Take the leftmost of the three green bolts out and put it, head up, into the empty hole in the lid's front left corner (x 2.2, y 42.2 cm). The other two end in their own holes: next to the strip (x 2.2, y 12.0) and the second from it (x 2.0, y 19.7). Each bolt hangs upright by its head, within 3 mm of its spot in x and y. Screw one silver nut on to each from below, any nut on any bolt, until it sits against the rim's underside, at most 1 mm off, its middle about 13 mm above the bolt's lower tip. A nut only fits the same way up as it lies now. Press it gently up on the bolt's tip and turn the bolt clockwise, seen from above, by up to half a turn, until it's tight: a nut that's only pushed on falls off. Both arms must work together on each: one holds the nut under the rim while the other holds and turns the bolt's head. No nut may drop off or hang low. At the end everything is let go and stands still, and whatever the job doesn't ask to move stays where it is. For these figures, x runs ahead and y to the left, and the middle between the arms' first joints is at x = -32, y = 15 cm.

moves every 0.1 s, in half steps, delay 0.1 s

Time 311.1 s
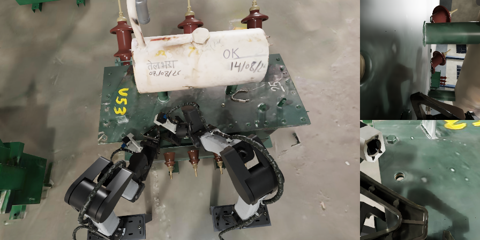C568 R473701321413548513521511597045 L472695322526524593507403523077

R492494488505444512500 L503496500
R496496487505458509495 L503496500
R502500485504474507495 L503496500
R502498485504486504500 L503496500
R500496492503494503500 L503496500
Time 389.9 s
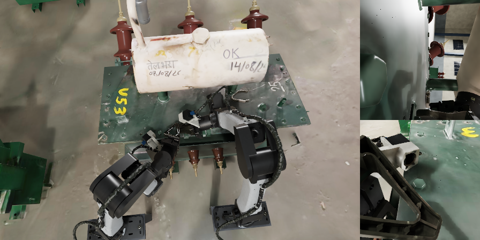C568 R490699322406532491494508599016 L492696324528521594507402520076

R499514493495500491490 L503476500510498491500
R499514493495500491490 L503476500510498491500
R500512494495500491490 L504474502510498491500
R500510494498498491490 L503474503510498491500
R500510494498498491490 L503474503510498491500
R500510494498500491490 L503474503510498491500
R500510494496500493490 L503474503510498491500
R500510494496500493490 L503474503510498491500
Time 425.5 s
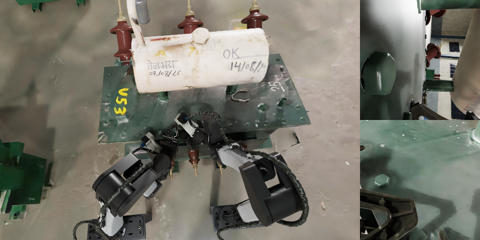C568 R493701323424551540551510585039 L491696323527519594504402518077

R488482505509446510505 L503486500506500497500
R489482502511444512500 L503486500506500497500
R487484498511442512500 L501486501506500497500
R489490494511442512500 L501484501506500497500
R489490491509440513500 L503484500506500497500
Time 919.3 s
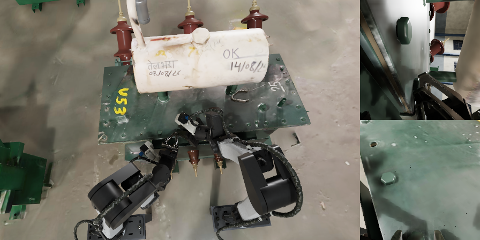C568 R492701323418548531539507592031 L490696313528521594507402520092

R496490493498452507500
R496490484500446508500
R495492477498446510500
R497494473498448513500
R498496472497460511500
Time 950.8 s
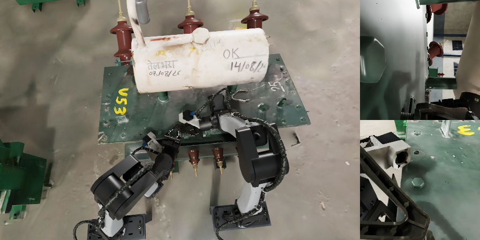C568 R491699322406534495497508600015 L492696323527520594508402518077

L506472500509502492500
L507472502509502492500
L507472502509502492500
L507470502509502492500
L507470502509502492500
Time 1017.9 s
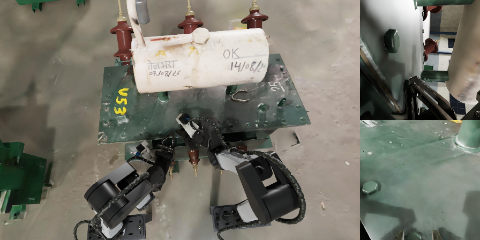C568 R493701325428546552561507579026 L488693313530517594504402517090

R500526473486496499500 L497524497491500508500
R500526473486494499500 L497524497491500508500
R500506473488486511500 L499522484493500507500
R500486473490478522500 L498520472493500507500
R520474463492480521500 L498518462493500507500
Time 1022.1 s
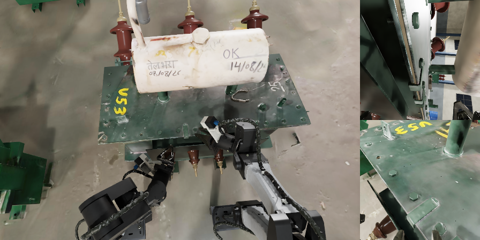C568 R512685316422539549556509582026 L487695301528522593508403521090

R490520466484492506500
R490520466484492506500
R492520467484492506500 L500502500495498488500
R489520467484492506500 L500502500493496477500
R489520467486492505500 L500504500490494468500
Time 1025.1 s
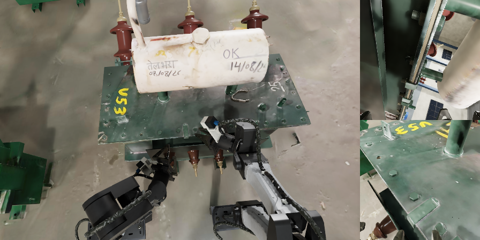C568 R512685315422539549556509582026 L486696301529523593478407530090

R489520467484492506500
R489520467484492506500
R492520467486492505500
R492520467486492505500
R490520468486492505500
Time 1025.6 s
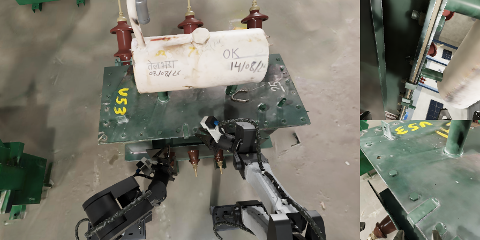C568 R512685315422539549556509582026 L486696301529523593478407530090

R489520467484492506500
R489520467484492506500
R489520467484492506500
R489520467486492505500
R490520468486492505500
R492520467486492505500
R492520467486492505500
R490520468484492506500
done
